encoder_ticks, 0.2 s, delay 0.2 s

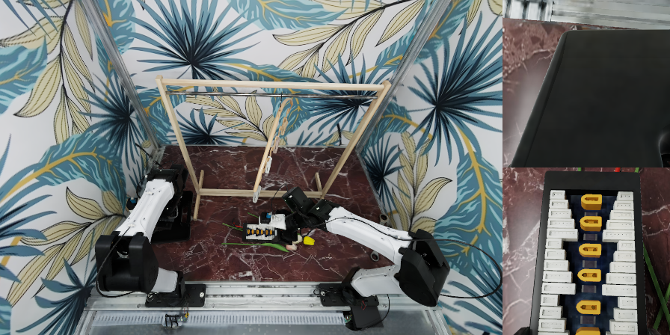R joints 43 79 52 -37 -24 -40, 188 -41 120, 1 56 -83, 100 -3 -1, 68. L joints -2 83 68 -81 -28 -100, 223 374 162, -8 48 -87, 99 11 -3, 77. Camera -106 59 879, 62 -2 -78, -1 -100 2
2534,2950,2642,1629,1780,1588,68,2022,2987,2821,1131,1725,906,77

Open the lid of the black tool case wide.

2534,2950,2642,1629,1780,1588,58,2258,2960,2910,1107,1912,1209,66
